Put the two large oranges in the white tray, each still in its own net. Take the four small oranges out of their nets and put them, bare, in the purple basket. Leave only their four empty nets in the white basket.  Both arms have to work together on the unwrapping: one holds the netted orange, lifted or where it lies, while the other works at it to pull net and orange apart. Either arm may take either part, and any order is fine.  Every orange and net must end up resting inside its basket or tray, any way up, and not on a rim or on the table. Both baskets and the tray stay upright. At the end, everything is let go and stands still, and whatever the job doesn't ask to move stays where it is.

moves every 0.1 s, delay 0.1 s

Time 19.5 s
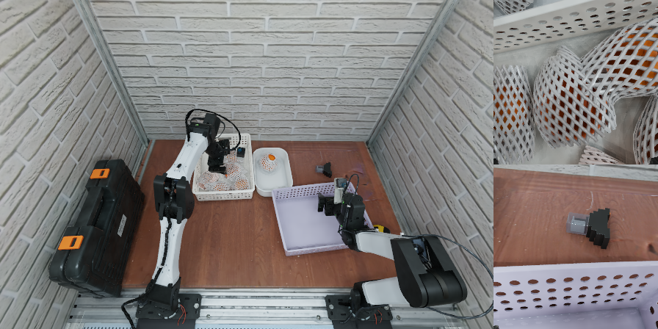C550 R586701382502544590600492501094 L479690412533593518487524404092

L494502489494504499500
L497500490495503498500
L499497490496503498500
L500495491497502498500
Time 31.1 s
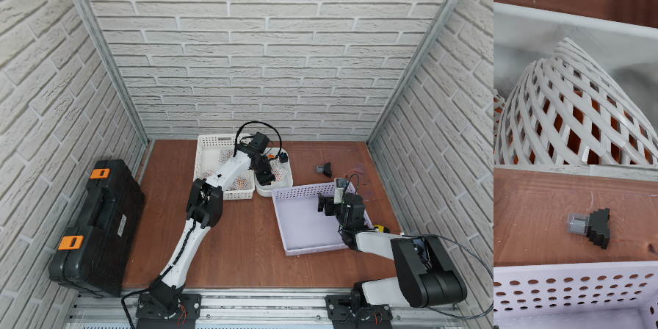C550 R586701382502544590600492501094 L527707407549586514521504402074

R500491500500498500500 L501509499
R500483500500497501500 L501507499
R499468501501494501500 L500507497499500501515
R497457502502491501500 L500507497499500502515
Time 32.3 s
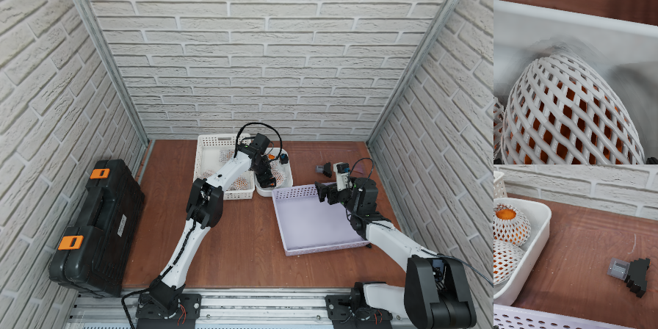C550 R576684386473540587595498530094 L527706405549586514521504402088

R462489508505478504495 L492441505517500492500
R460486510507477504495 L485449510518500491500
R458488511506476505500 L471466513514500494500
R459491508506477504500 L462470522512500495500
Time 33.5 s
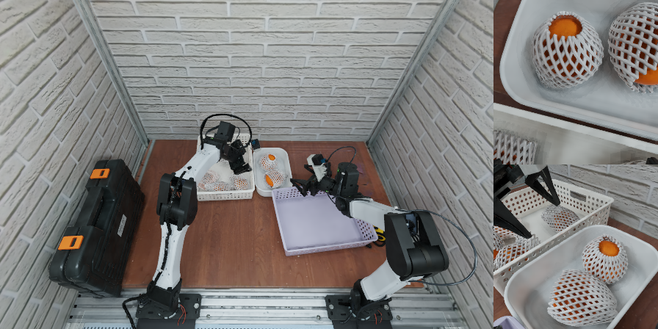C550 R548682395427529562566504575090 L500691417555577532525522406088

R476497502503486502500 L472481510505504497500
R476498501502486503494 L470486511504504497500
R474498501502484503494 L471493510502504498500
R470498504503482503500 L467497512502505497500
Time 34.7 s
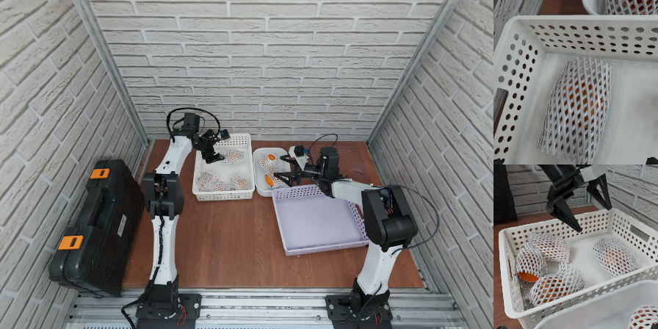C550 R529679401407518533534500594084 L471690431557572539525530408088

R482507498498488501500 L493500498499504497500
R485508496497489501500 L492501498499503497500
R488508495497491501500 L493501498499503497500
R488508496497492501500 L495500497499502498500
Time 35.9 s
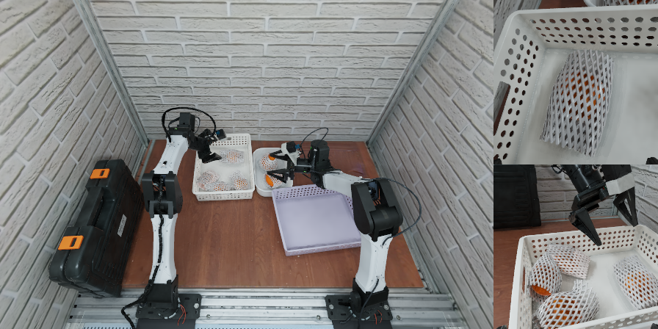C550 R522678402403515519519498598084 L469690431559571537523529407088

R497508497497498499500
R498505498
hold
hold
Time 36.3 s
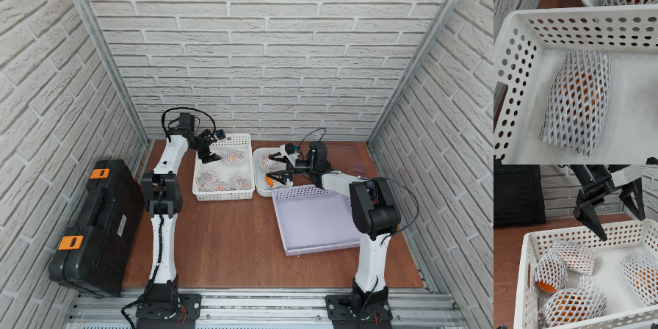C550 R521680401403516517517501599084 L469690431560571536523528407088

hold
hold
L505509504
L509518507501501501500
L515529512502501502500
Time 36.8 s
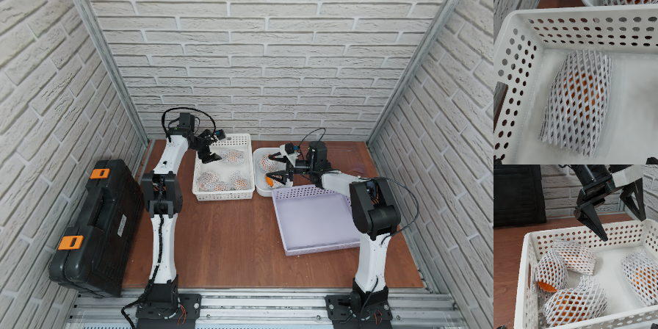C550 R521680401403516516517501599084 L469691432560571536523528407088

L518537516502501503500
L521537516502501504500
L518535516502500504500
L512526517503499503500
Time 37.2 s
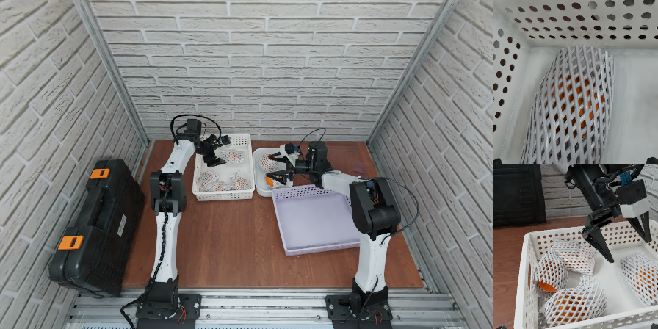C550 R521680401403516516517501599084 L474703434560572534520528406088

L506516517504497502500
L504511516504497502500
L503509514503497502500
L503506511503497502500
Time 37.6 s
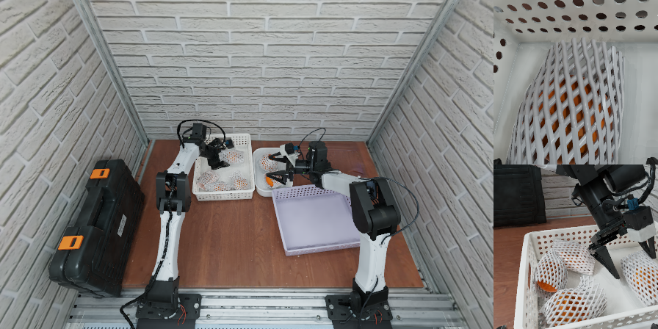C550 R521680401403516516517501599084 L476710438560572534519529406088

L504507508502498502500
L505507506501498502500
L505510506501498502500
L505511507500498502500
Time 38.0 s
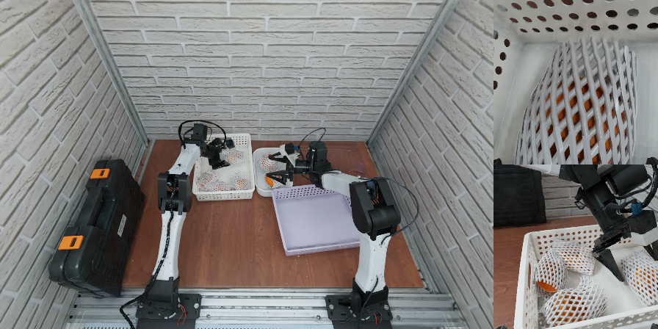C550 R521680401403516516517501599084 L477712439560572535519530407088

L504510507501498502500
L503508507501497502500
L502506503500497502500
L502504503500497502500
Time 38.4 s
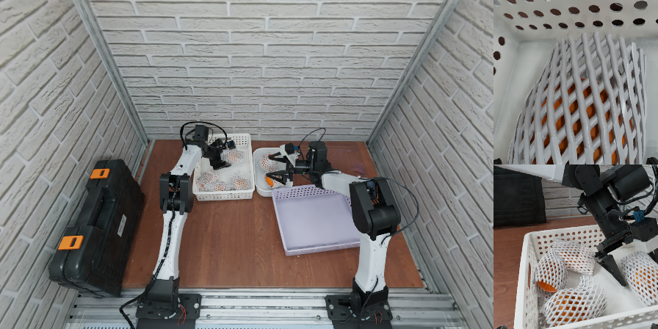C550 R521680401403516516517501599084 L478713440560571536519531407088

L502504502500498502500
L502504502500498502500
L502505502500498502500
L502504502
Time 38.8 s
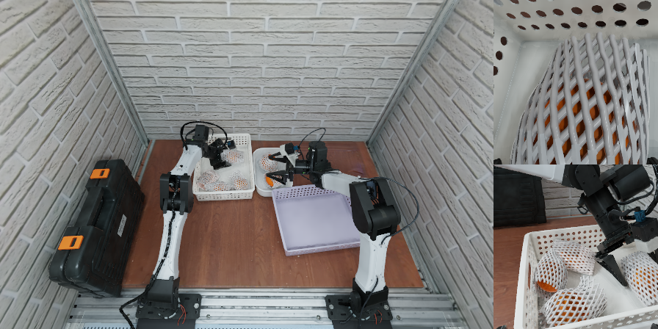C550 R521680401403516516517501599084 L478713441560571536520531407088

L501504501
L499504500
L498504500
L498504499
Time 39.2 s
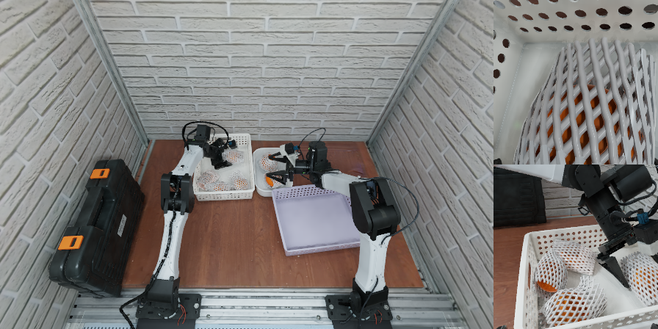C550 R521680401403516516517501599084 L479713441558572538520532407088

L499503499
L499502499
L499501499
hold
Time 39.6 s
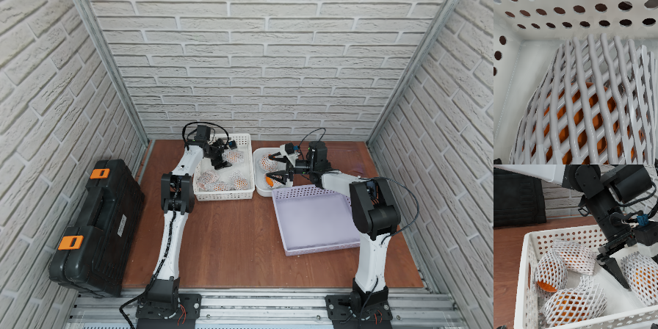C550 R521680401403516516517501599084 L479714441558572537520532407088

hold
hold
hold
L500500500500500500491
L500500500500500500491
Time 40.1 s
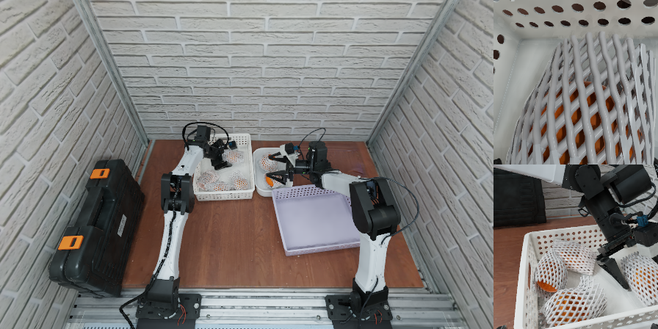C550 R521680401403516516517501599084 L479715441558572537520531407086

L500499500500500500482
L500499499500500500482
L500497499500500500482
L500495499500500500482
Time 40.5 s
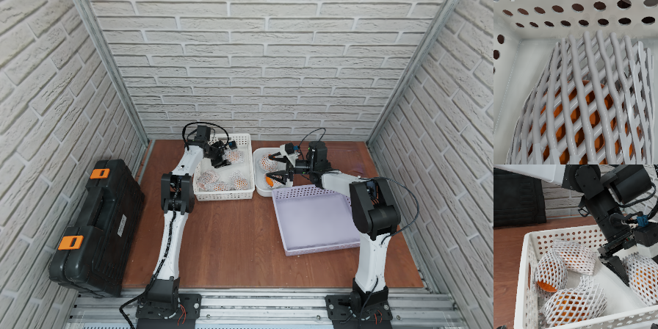C550 R521680401403516516517501599084 L479715441558572537520531407069

L500483496500500500482
L500471493501500500482
R498500500 L500457491503501499491
R497500500 L499443489505503498491
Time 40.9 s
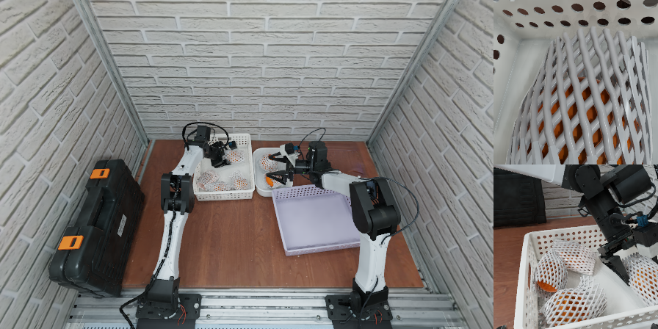C550 R521680401403516516517501599084 L479715440558573537520531407066

R497500500 L500439494508503498491
R494500501 L503430495514507496490
R491500502 L503427494517510494490
R491500502 L503437495516510494490
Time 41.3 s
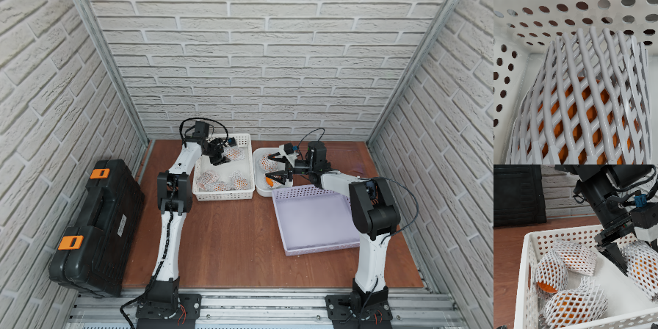C550 R520680401403516516517501599084 L479705438559572537519532407066

R490500503 L504439488515510494490
R490500503499501501500 L506442477512511494490
R492500504 L506449478510509495490
R492500503 L509451475509508496490
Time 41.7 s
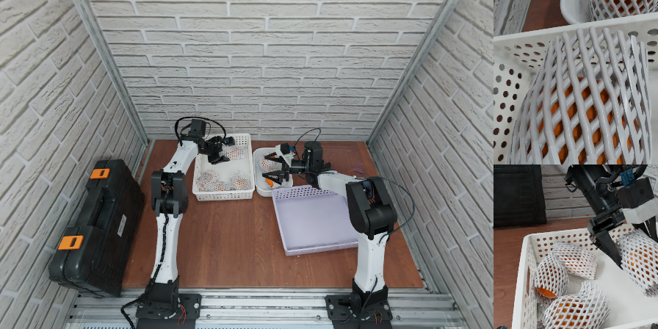C550 R517681401403516516516501599084 L479697432565568536513536408066

R492499503 L511458469506506498490
R492498504 L513465459501506499490
R493498503 L511465471503505498490
R494499503 L513466472503505498490
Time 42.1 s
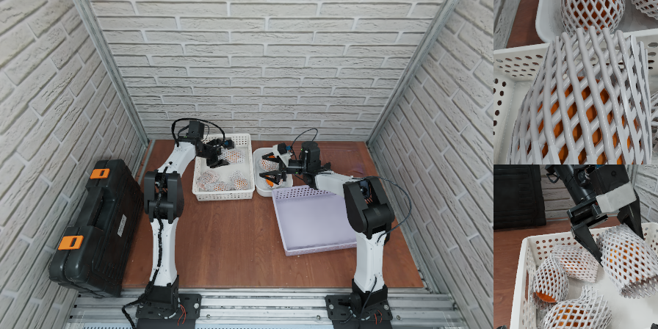C550 R514681402403516516516501599084 L480693423566568532511534406066

R495500503 L512470471502505499490
R495500503 L511474468500504499490
R495500502499501500500 L511472472501504499490
R495500502 L509472476502503499490
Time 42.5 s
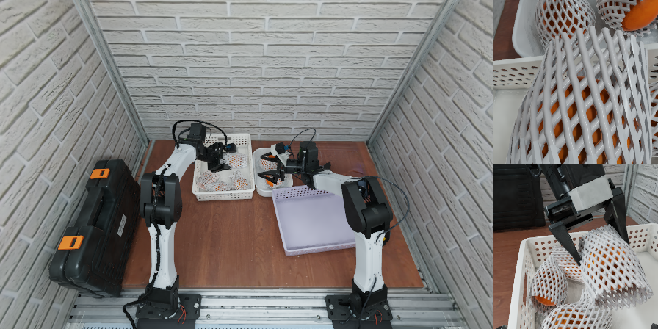C550 R513681402403516516517501599084 L483691414566569528508530405066

R496500502 L506474482503503499490
R497499502 L505477484502502499490
R498500502 L505478486502502499490
R498500502 L505478485502502499490
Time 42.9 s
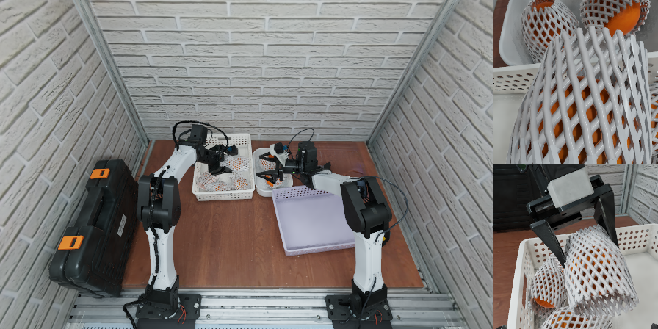C550 R512681402403516517517501599084 L484689410567570526507529404066

R497500502 L506477485502502499490
R497500501 L505476486502502499490
R497500501 L505476487503502499490
R498500501 L504478489503501499490
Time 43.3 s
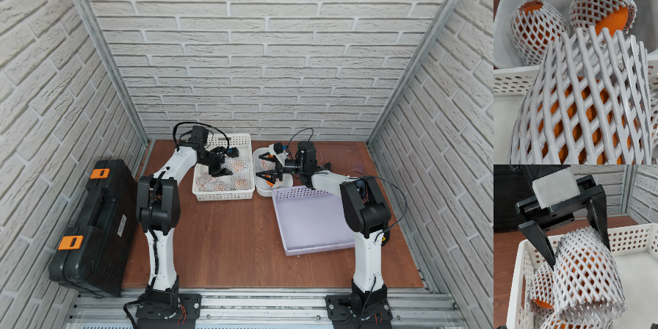C550 R511681402403516517517502598084 L485689407567571524506527404066

L503479491503501499490
L503479494503501499490
L503478496504501499490
L502478496504501499490
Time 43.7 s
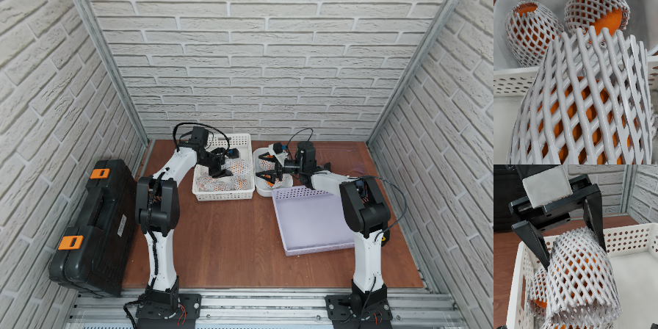C550 R511681403403516517517502598084 L485689405567571523505526404066

L502478496504501499490
L502480497504501499490
L502486498
L502494499
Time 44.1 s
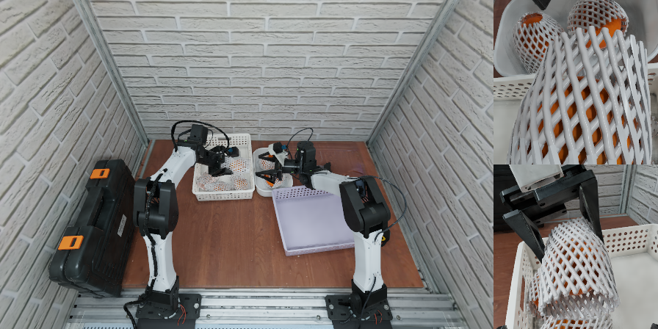C550 R511681403403516517518502598084 L485684405567570525505529405066

hold
hold
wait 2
R491502502
R482504504500499500500
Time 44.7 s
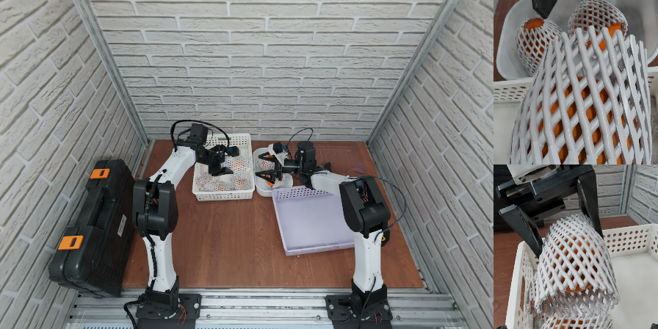C550 R510681403403516517518502598084 L485683404567570525505530405066

R473506504500497500500
R471506503499497500500
R475505503499497500500
R481505503
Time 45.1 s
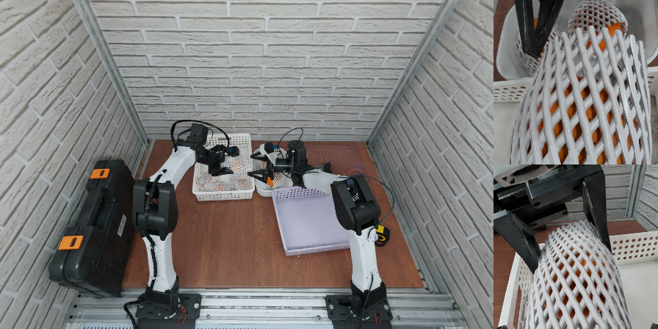C550 R501683404402515513514501599084 L485683404567570525505530405066

R486504503498499499500
R492505502497499499500
R493505502497499499500
R494506501497498499500
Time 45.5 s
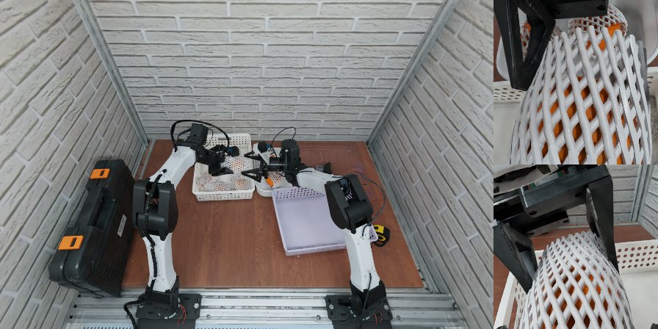C550 R496683405402515512512500599084 L485683404567569525505530405066

R492506500497498499500
R492506498497498498500
R491505497497497499500
R493505497497498499500
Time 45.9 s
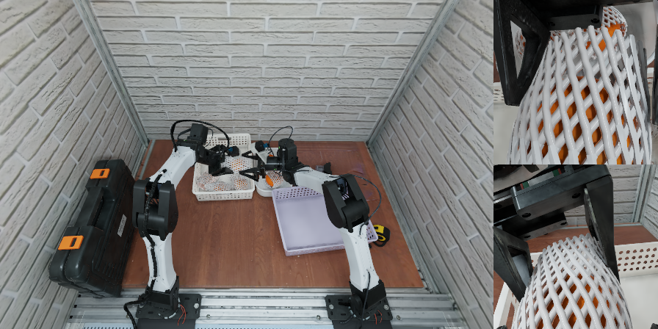C550 R493683406402515510510500599084 L485683404568569525505530405066

R497505498498498499500
R500506498497499498500
R501504499497499499495
R501504498498499499495
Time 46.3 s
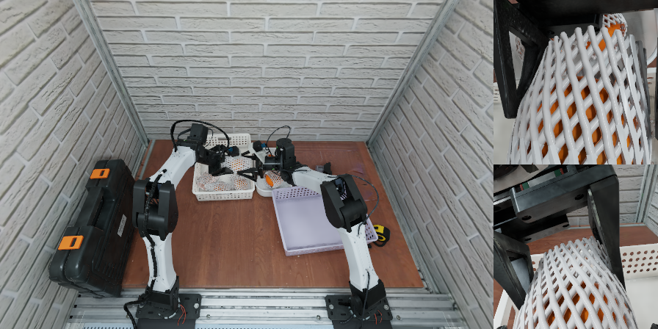C550 R492683406402515509509501600083 L485683404568569525505530405065

R501504498498499499491
R501504498498499499491
R501503498499499499491
R501502499499499500491
